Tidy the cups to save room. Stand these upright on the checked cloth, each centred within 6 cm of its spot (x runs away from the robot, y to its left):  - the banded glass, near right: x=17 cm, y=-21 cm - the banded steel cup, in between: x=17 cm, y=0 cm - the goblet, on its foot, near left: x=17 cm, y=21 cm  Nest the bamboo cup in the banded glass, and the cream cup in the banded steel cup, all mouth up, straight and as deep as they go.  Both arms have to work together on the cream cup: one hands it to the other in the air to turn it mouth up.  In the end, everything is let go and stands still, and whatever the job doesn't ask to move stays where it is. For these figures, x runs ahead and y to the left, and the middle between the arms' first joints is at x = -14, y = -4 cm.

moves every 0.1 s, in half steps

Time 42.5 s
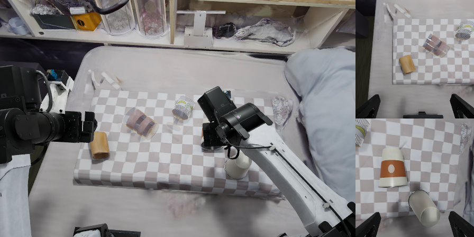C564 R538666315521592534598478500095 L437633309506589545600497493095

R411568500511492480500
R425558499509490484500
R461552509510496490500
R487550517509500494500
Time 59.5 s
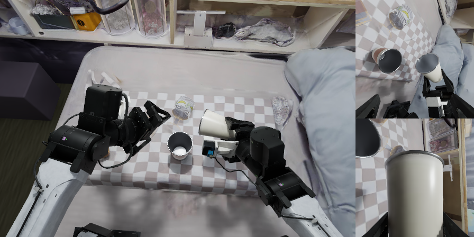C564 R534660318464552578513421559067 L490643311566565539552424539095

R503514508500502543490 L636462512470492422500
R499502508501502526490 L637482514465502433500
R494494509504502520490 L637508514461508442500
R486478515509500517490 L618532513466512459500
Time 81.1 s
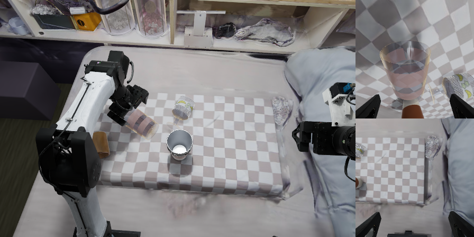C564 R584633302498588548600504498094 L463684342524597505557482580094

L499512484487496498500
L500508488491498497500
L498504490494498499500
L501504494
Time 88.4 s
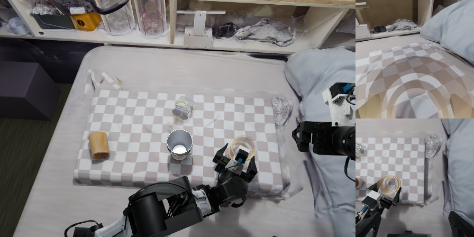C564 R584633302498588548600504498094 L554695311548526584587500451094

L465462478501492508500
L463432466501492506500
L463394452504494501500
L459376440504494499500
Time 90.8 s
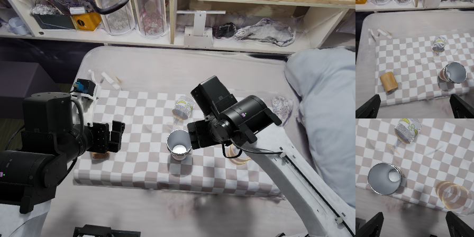C564 R520653311492595531597500524087 L452631308517576563598492483094

R360538521520508496500 L386448466488468492500
R356536524524508498500 L388448467490466492500
R356536524527508503500 L386452466493462493500
R354534522529508505500 L384454464495460495500
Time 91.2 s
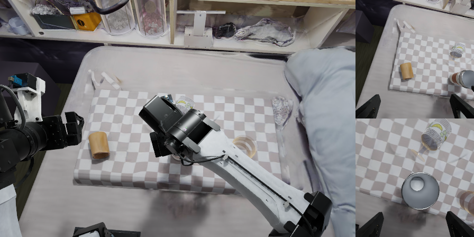C564 R497661310493593537596497527087 L430623304504579561599487511094

R355534520530508509500 L394460464499462496500
R351534517531508513500 L405464468502466498500
R351536509530508517500 L431476480506478501500
R350538503528506517500 L450484491509484504500
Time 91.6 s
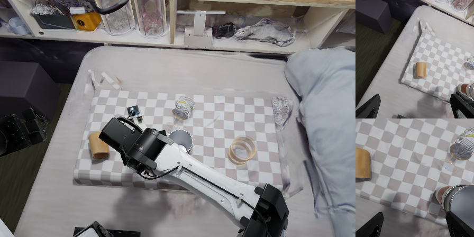C564 R473668308488588546596498529087 L414620300492581559593485533094

R351538497528506521500 L477500496507496505500
R352540490529504523500 L493512497505500503500
R362544480524504522500 L500506500505504503500
R367544475522502520500 L498492502509504506500
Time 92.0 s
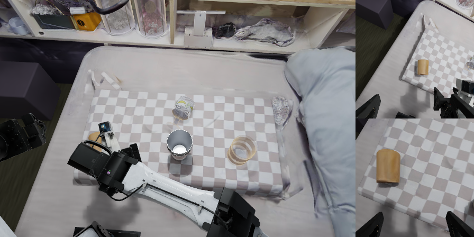C564 R451677303479582553595504532087 L413624298493583556592484535094

R388540478517500517500 L497480505512504508500
R409538480515500516500 L497480505512502508500
R440538503512502510500 L495480507512502508500
R459540522512504508500 L495482507512502508500
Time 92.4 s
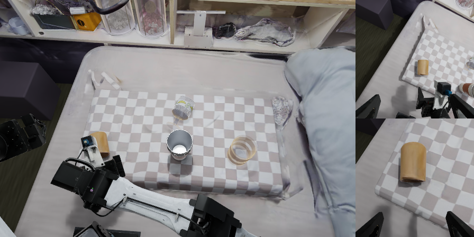C564 R439684298472579555593508536087 L413624298493582556592484535094

R475540533509506504500 L495482507512502508500
R486542533508508501500 L495482507509502506500
R491532526508506499500 L495482507509502506500
R494520523508506499500 L495482507509502506500
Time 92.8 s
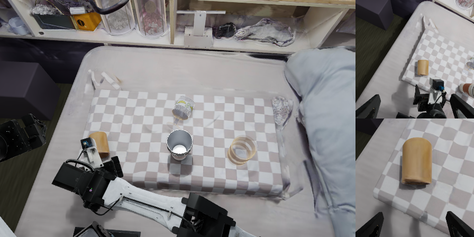C564 R436689299472579555593508536087 L413624298493582556592485535094

R496508523508506501500 L495482507509502506500
R496502521508506501500 L495482507509502506500
R496502521508506501500 L495482507509502506500
R496502521508506501500 L495482505509502506500
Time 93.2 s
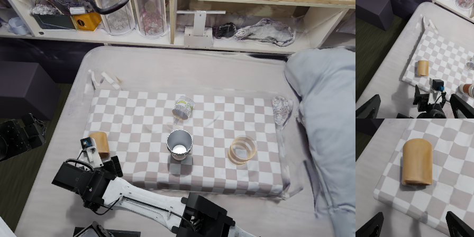C564 R436689299472578555593509535087 L412624298492582557593485535094

R497506519508506499500 L497484505509502506500
R499508518506506499500 L498486502507502505500
R499510518506506499500 L500490502505502503500
R501512518506506499500 L500494502
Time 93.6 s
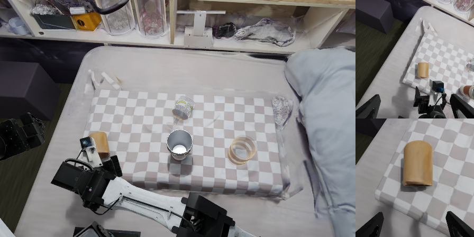C564 R436688299471578556593509535087 L412622299491580559593485534094

R501512518506506499500 L498494502
R501512518506506497500 L498496500
R501512516506506497500 L498494500
R501512516506504497500 L498494502
R503514516506504497500 L500494502
R503514516506506497500 L500494502
R503514516506506497500 L500494502
R503514516506506497500 L500494502
R503514516506506497500 L500494502
R494518523506504501500 L500494502
R485524531507502505500 L500496502
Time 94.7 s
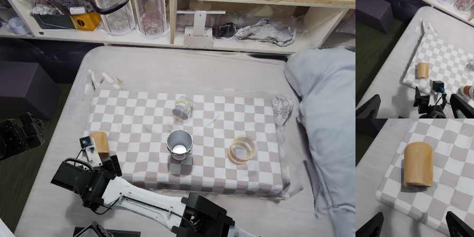C564 R435688300470577556593510535087 L412622299491580559593485534094

R482538544505504507500 L500496500
R483552552505504505500
R487566551
R489566549
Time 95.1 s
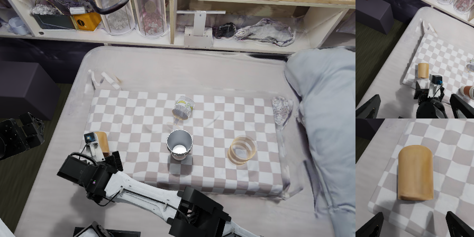C564 R434695306470577557594511533087 L412622299491580560593485533094

R485554539504500501500
R482544534
R483534528504500501500
R486528523
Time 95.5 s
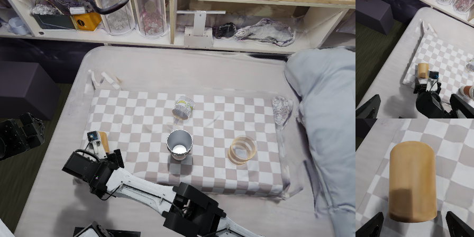C564 R433701310470577557594512533087 L412622299491580560593486533094

R489518518
R493514516
R492512514
R494512513
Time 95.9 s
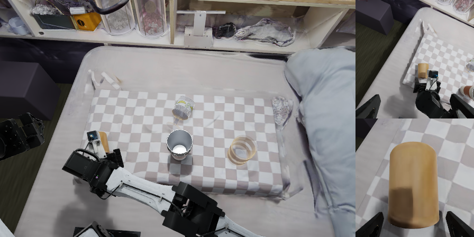C564 R433701310470577557594512533087 L412622299491580560593486533094

R494512513
R494512513
R494514513
R496516513
R496516513
R496516513
R496516513
R496516513
R496516513
R496516513
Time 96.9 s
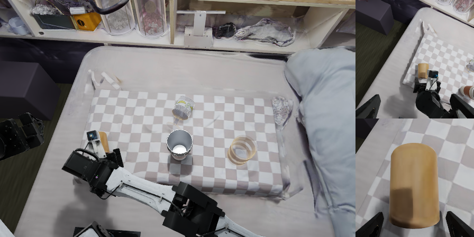C564 R432701310470576557593512533087 L412622299491579560593486533094

R496516513
R498514511
R499508508
R499498506
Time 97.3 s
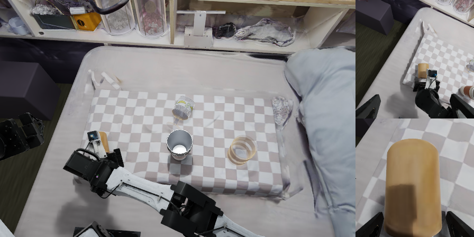C564 R432703311470577557594512533087 L412622299491579560593486533094

R499496504
R499498506
R499498504502502500460
R499498504502502500460
R501498504502502500470
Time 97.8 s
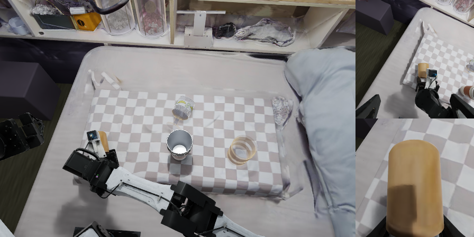C564 R432703311470576557593512533060 L412622299491579560593486533094

R503500504502502498480
R503500504502502498480
R503500504502502500480
R509480496501502496490
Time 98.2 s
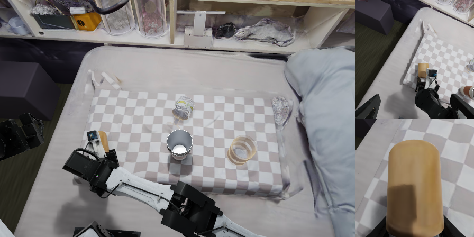C564 R432703311470576557593512533060 L412622299491579560593486533094

R516462489499504494490
R520448484494506499490
R521434482487508504490
R543412492477518516490
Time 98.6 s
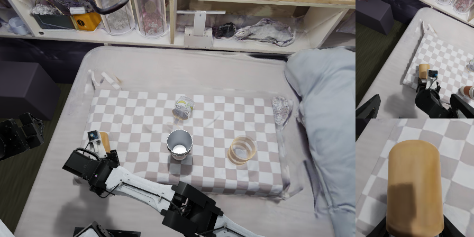C564 R434702310472579554594511532060 L412622299491579560593486533094

R561390499466528524490
R586364515459538534490
R600350525458544538490
R610354515454546539490
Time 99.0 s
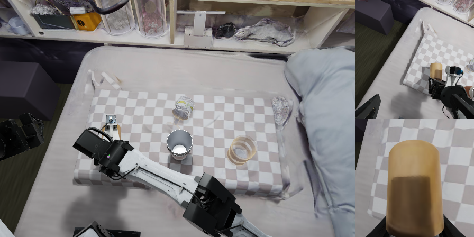C564 R447687314470585544595528511060 L412622299491579560593486533094

R610364500452546539490
R609378484450544540490
R611388476448544540490
R617394473448544540490
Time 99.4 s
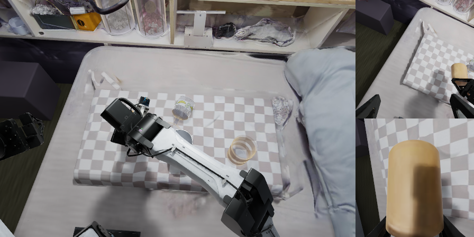C564 R465670316463587532588544481060 L412622299491579560593486533094

R619396474448546540490
R624402476446548540490
R626410475446548540490
R630424474444550541490
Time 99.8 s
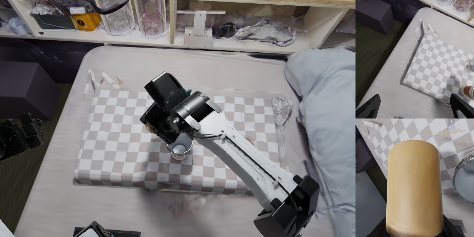C564 R486658318454586523568551448060 L412622299491579560593486533094

R629434472444550541490
R629442471444552541490
R626448469445552543490
R626452465443554545490
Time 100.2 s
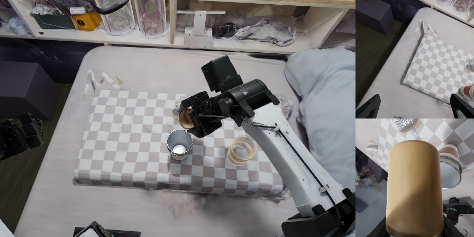C564 R509651319445581518538544419060 L412622299491579560593486533094

R625454463443556547490
R620456458444558551490
R616458455445558553490
R607462452451556554490
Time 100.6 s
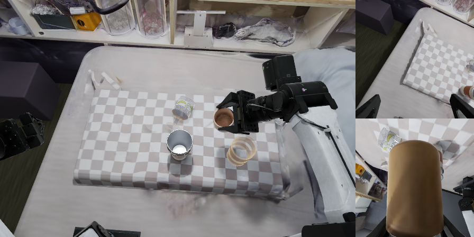C564 R533648318435573521498526403060 L412622299491579560593486533094

R599464452457554553490
R579472453466546547490
R562476458473540541490
R533488468485526529490
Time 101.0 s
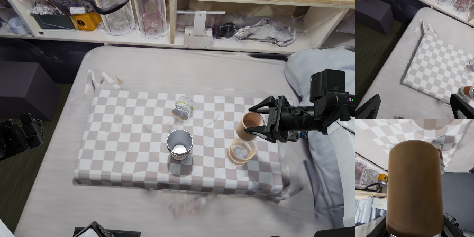C564 R550647315429564530467508406060 L412622299491579560593486533094

R516500477492516522490
R496510476495506515490
R489516474494502513490
R487506476496500511490
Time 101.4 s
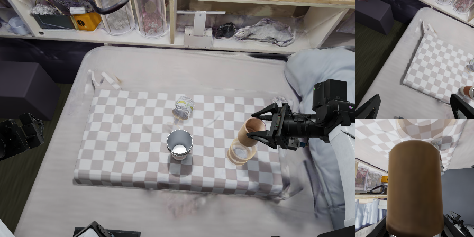C564 R551652313428562530463502407060 L412622299491579560593486533094

R488492480498500511490
R487482484501500508490
R487480484501500508490
R489482482499500508490
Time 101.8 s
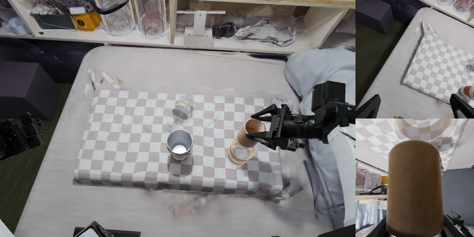C564 R551652313428562530463502407060 L412622299491579560593486533094

R488482480499500508490
R486482480499500508490
R486482480499500508490
R488482480499500508490
R486482480497500509490
R486484480497500509490
R486484480497500509490
R486484480497500509490
R488482480497500509490
R486484480497500509490
R489486482497500509490
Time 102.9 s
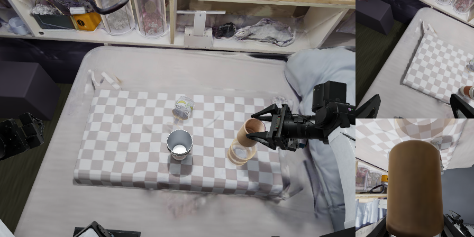C564 R551651313427561531463503407060 L412622299491579560593486533094

R489488482497500507490
R491490483497500507490
R491490483497500507490
R491490483497500507490
R494498487501502504490
R496506489505502503490
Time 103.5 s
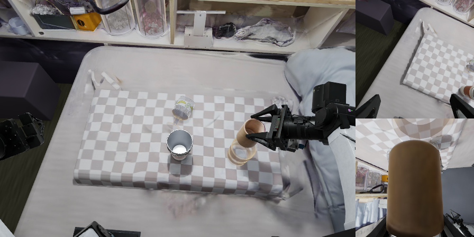C564 R551652312427561531463502407060 L412622299491579560593486533094

R497514482
R498520480504502501490
R497520482
R497520484500502502490
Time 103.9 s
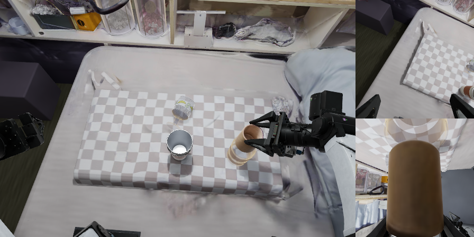C564 R551656310427561532462503407060 L412622299491579560593486533094

R496514489
R496512489498502502490
R496504489
R496498491
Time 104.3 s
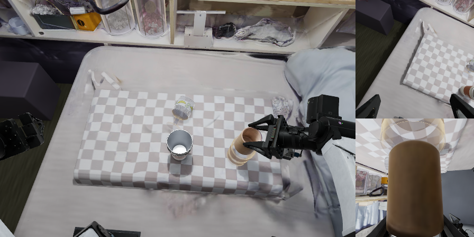C564 R550659309427561531462502408060 L412622299491579560593486533094

R496494491
R496494491
R496494491
R496494489
R496494489
R496496489
R496496489
R496496489
R496494491
R496494491
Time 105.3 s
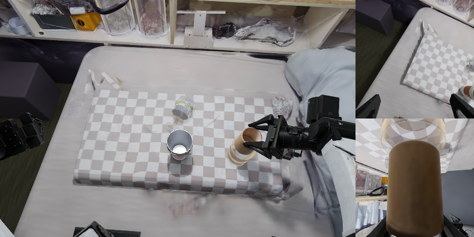C564 R550659309427561532462503408060 L412622299491579560593486533094

R496496491
R496496491
R497498492
R497496492
R499496492
R497496492
R497496492
R497496492
R499496492
R497496492
R497498492
R497498492
R499498492
R500504500
R503510508502502502490
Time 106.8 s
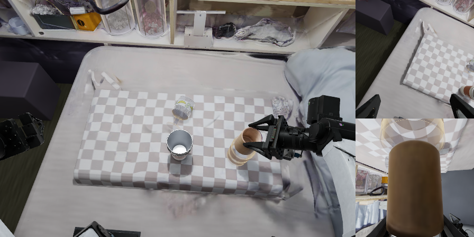C564 R550659309427561532461503408060 L412622299491579560593486533094

R504520509
R504532509504502501490
R501540508
R501548508
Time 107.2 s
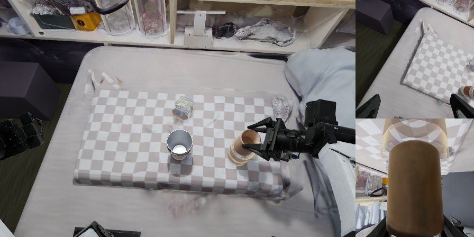C564 R551664309428561533461504408060 L412622299491579560593486533094

R501550508
R501552508
R501552508500500500490
R501554506498500502490
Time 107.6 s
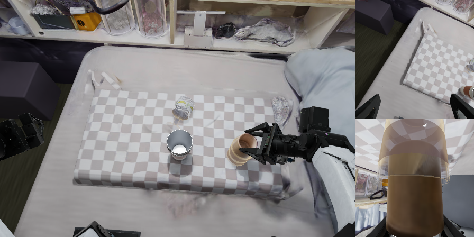C564 R551671309428560534461505408060 L412622299491579560593486533094

R501548504496500503490
R500544500
R500532500496500503490
R500524498494500503490
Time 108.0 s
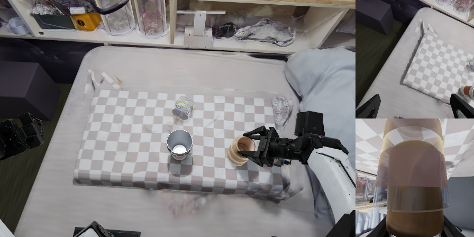C564 R551676309428561533461504408060 L412622299491579560593486533094

R500518498
R500514498
R500512498
R500512498
R500512498
R500512498
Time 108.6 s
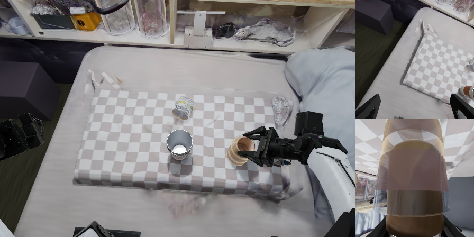C564 R551677309428561533461503408060 L412622299491579560593486533094

R500512498
R498510498
R498504498
R497500496
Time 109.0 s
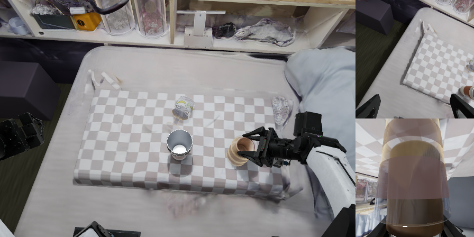C564 R551678309427561532460502408060 L412622299491579560593486533094

R497500496
R497500496
R497500496
R497500496
R497500496
R497500496
R497500496
R497500496
hold
R498498498500498500514
R498498498500498500507
R498496498500498500505
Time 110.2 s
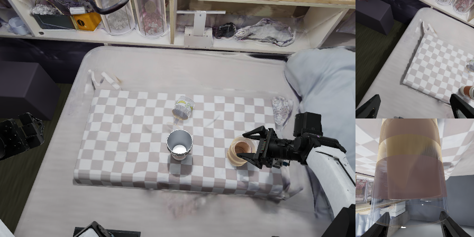C564 R550678308427560532461500408068 L412622299491579560593486533094

hold
hold
R503498504
R510492486499496496500
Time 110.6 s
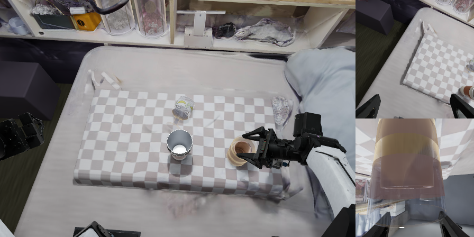C564 R550678308426560531461500408067 L412622299491579560593486533094

R516484467495492497500
R535468467498494498500
R548450473
R553450488507496493528
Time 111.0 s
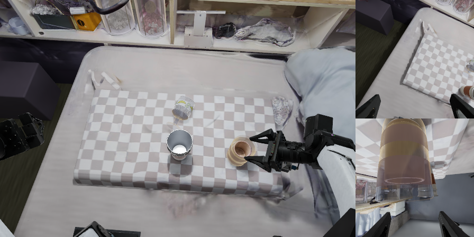C564 R556674304426560531461499408073 L412622299491579560593486533094

R550460493508494488528
R527482505510480476516
R511498518512468463500
R489506541517454450500
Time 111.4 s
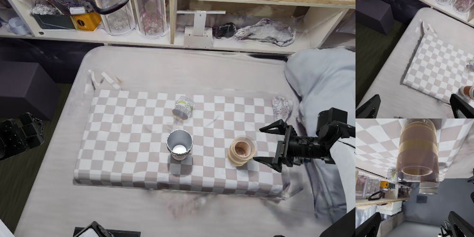C564 R561670306428563530466506406094 L412622299491579560593486533094

R471510554520442443500
R457510563523436439500
R453512567527434436500
R442512563527432436500
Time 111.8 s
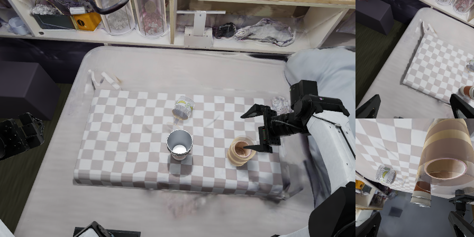C564 R551670318439578515506524403094 L412622299491579560593486533094

R436510564529430436500
R429512570531430437500
R426516574533430437500
R422528585538432438500
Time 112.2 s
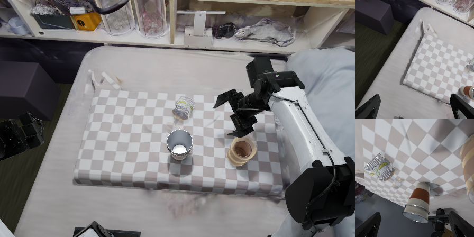C564 R535671329456589508548531418094 L412622299491579560593486533094

R418536598542434440500
R413544591543438445500
R407546584544442451500
R414540564540454462500
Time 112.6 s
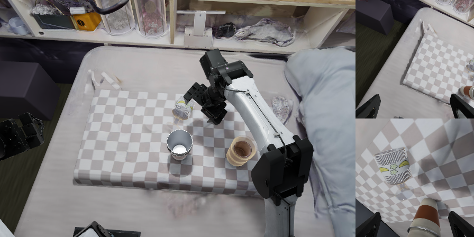C564 R516678341472595511578530445094 L412622299491579560593486533094

R417530560540464472500
R449530554531480482500
R475532555524490487500
R496536547516498489500
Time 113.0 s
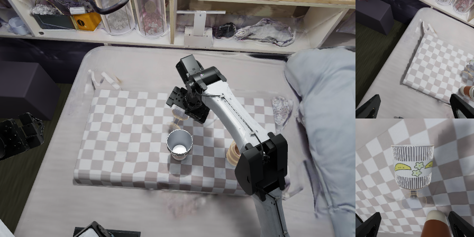C564 R506685344476596515587528459094 L412622299491579560593486533094

R503536540512500490500
R504520534513500492500
R505508530513500494500
R505502528513500494500
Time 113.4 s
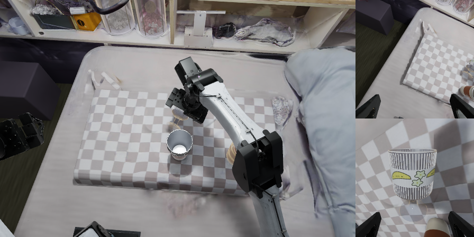C564 R506688346477596516587528460094 L412622299491579560593486533094

R507502525511502492500
R508502523511502492500
R508502523511502492500
R508502523511502492500
R508502521511502492500
R506502521511502494500
R506502521511502494500
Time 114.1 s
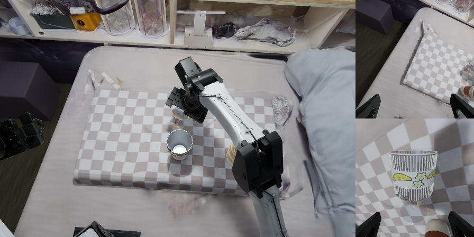C564 R506688346477596517587528460094 L412622299491579560593486533094

R508502521509502494500
R508500519509502492500
R508500519509502492500
R508500519509502492500
R508500519509502492500
R508500519509502492500
